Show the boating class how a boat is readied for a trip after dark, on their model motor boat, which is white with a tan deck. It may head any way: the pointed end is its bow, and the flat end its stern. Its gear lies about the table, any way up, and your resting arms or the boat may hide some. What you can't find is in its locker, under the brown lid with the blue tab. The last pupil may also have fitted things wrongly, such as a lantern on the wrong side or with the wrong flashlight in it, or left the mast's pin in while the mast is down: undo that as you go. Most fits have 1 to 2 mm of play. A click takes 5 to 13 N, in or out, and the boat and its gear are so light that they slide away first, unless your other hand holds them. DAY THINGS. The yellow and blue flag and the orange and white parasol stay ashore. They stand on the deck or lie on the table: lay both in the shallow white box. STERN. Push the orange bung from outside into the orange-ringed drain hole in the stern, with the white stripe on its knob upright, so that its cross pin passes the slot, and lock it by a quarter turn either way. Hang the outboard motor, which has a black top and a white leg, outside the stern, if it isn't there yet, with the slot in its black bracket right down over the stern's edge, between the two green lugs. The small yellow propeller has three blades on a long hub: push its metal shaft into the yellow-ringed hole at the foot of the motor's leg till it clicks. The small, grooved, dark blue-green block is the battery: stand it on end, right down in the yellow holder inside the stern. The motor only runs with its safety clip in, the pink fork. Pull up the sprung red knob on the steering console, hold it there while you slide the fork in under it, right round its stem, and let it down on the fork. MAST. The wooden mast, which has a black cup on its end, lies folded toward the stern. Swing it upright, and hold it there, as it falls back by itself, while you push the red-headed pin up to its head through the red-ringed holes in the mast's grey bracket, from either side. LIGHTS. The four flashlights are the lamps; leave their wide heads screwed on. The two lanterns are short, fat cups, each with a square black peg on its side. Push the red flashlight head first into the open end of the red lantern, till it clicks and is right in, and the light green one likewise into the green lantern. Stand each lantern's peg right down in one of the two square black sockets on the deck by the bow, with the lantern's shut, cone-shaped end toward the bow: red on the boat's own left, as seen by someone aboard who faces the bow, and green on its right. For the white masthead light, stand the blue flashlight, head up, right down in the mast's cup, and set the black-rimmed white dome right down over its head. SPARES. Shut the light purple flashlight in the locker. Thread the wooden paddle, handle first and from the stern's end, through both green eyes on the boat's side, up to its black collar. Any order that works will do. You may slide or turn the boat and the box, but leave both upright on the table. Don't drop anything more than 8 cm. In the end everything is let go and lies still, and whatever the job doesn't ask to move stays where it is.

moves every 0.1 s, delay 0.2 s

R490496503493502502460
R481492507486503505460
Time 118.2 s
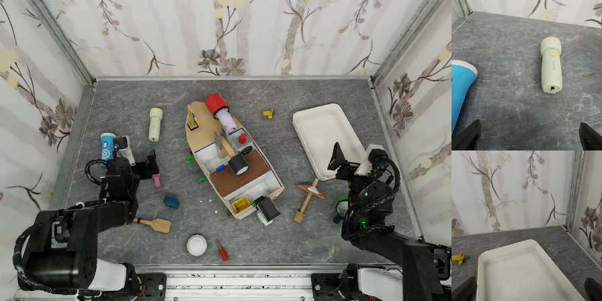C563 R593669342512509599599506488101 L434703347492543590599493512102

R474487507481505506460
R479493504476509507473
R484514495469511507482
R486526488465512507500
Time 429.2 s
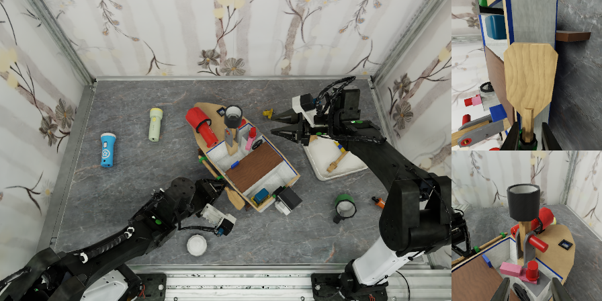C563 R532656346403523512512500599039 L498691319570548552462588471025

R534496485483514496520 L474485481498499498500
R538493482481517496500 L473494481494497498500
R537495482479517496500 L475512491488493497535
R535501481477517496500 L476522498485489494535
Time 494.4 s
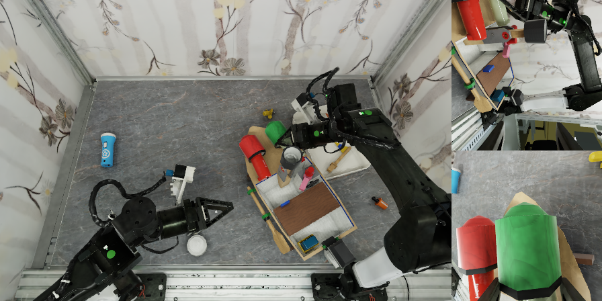C563 R542669344441578520578551536056 L509643283593519532523403492054

R530499460507488485490
R533503453505487483490
R533507448502486482490
R529509445498485483490
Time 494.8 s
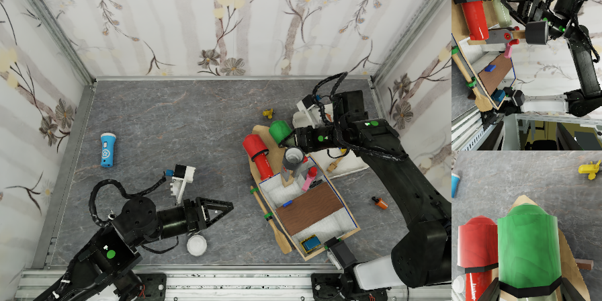C563 R545668344442576529580546539056 L509643283593519532523403492054

R524514442495484483490
R521519439492484483490
R519522437491483483490
R519524436489483483490
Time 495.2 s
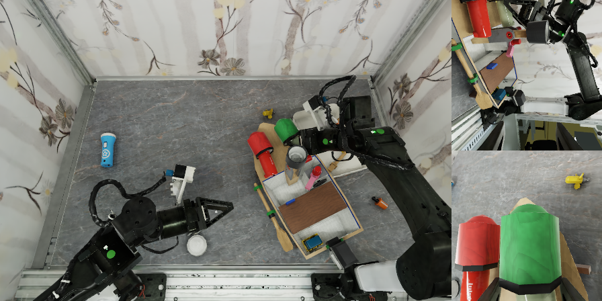C563 R548668345445575537582540540056 L509643283593519532523403492054

R518527435487483482490
R518528435486483483490
R518528435485483483490
R518528436484483483490
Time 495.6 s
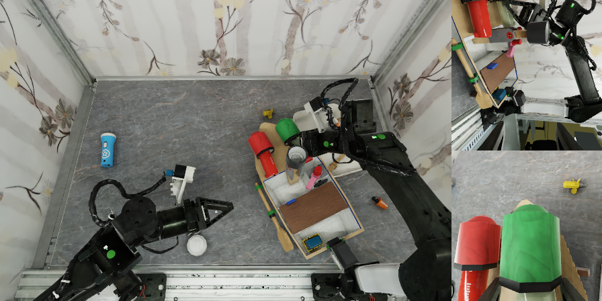C563 R548667344446574540582538542056 L509643283593519532523403492054

R517531434484483482490
R517531434484483482490
R518531434483483482490
R518531435482484483490
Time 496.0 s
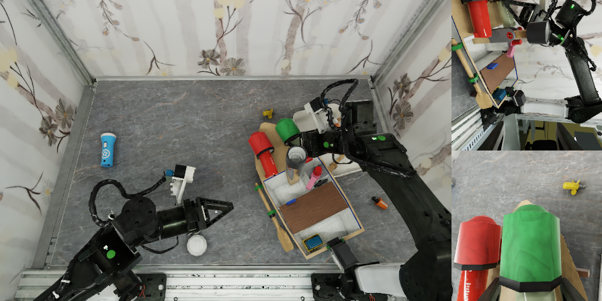C563 R548667344446573541582537543056 L509643283593519532523403492054

R506521444483487492492
R504523442481489493492
R504523442480490494492
R500500500500500500490
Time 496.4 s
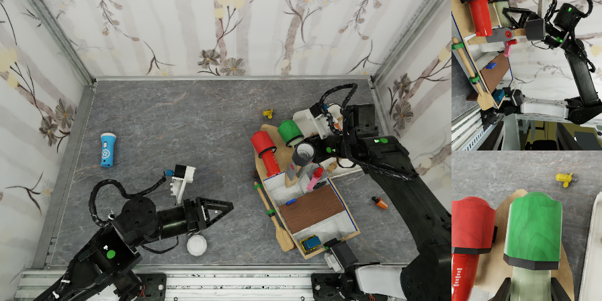C563 R552671342453578540584526548037 L509643283593519532523403492054

hold
hold
R497497495
R497496495
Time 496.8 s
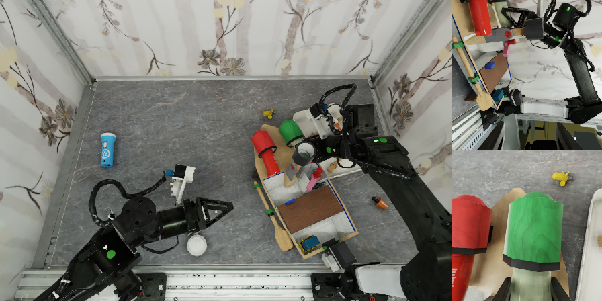C563 R553672342454579541585525547037 L509643283593519532523403492054

R497496495
R497496495
R497496496500498501517
R497496496500498501517
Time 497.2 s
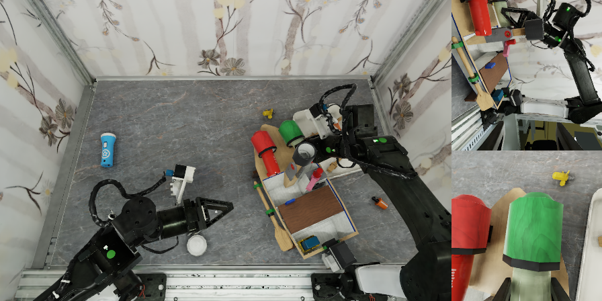C563 R553672342454579541585525546037 L509643283593519532523403492054

R497496496500498501513
R497495496
R496495497
R496495497
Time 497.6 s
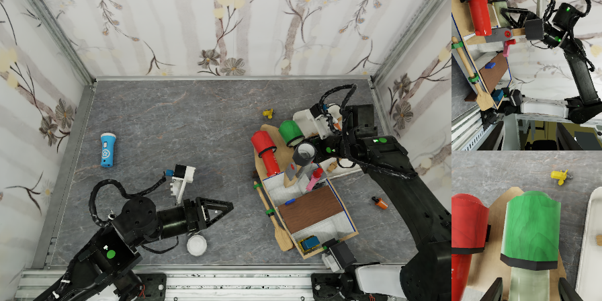C563 R554672342455580541585525546053 L509643283593519532523403492054

R501491496
R506487495500499502500
R514480494
R520474494
R526466494
R531461497504500500500
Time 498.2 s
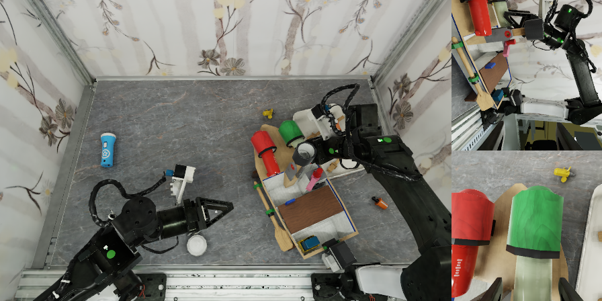C563 R555670339454580538584527547053 L509643283593519532523403492054

R534453500507500500500
R535447502509500500500
R524456506510500501500
R513469509510499501500
